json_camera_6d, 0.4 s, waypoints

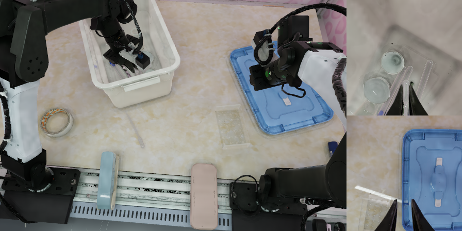R 242 -102 707, -10 4 99, 97 -23 11, 26. L -127 -150 781, 29 57 77, -66 70 -27, 10. Camera 700, 0 -43 -90
{"right": {"position": [0.242, -0.102, 0.707], "rotation": [-0.237, -0.971, 0.010, 0.966, -0.235, 0.109], "gripper": 0.026}, "left": {"position": [-0.127, -0.150, 0.781], "rotation": [0.694, 0.430, -0.578, -0.659, 0.702, -0.269], "gripper": 0.010}}

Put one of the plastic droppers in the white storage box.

{"right": {"position": [0.243, -0.102, 0.707], "rotation": [-0.236, -0.972, 0.009, 0.966, -0.233, 0.108], "gripper": 0.026}, "left": {"position": [-0.135, -0.130, 0.804], "rotation": [0.710, 0.415, -0.569, -0.660, 0.674, -0.332], "gripper": 0.022}}
